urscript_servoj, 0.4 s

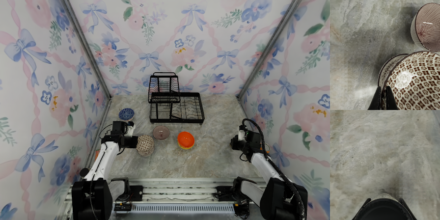R joints -17 62 25 -11 -7 -8, 281 -368 75, 67 -7 -74, -11 -99 0, 38. L joints 4 65 42 -42 19 5, 256 264 108, 41 -30 -86, -17 -95 25, 5. Camera -119 83 882, 63 0 -78, 0 -100 0
servoj([-0.2964, 1.0736, 0.4355, -0.1965, -0.1255, -0.1314]) # right
rq_move(150) # right
servoj([0.0619, 1.1302, 0.7319, -0.7387, 0.3268, 0.0914]) # left
rq_move(241) # left

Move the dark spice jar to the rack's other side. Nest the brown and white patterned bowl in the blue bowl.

servoj([-0.1339, 1.5348, 0.8933, -0.1509, -0.0304, -0.0348]) # right
rq_move(255) # right
servoj([0.2368, 1.4930, 1.2042, -0.8672, 0.3429, 0.1015]) # left
rq_move(255) # left
